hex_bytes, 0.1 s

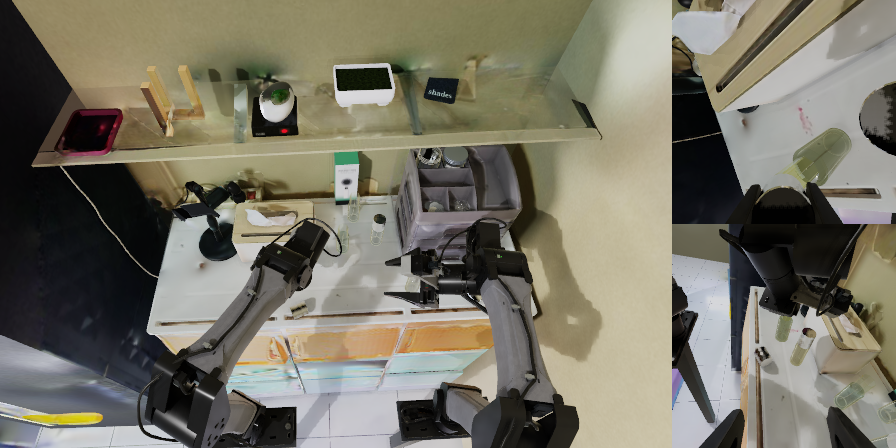R 111 683 318, -93 34 17, 9 -22 97, 58. L -155 773 384, -45 76 46, 71 62 -33, 32. Camera 903, 0 84 55, 100 0 0

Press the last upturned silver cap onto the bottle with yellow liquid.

8008008008008008005F07FD7EE8027F4818742FFF
